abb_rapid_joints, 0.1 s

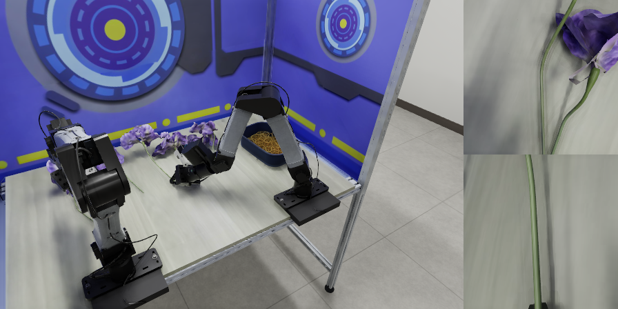R joints 55 116 44 36 11 50, 296 51 14, 62 54 -57, 20 -81 -55, 2. L joints 6 69 51 -49 -6 -14, 268 358 135, 38 15 -91, 37 -93 0, 24. Camera -581 316 765, 70 -41 -58, -51 -86 0
T_ROB_R: MoveAbsJ [54.6,115.9,44.3,36.4,11.4,50.0], vmax, fine, tool0;
T_ROB_R: g_MoveTo 1.7;
T_ROB_L: MoveAbsJ [6.5,68.6,50.8,-48.6,-6.1,-13.8], vmax, fine, tool0;
T_ROB_L: g_MoveTo 23.7;

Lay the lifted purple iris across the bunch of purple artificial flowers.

T_ROB_R: MoveAbsJ [54.7,116.1,43.9,36.7,11.0,50.3], vmax, fine, tool0;
T_ROB_R: g_MoveTo 26.5;
T_ROB_L: MoveAbsJ [6.5,71.1,48.4,-44.4,-6.1,-14.3], vmax, fine, tool0;
T_ROB_L: g_MoveTo 24.2;
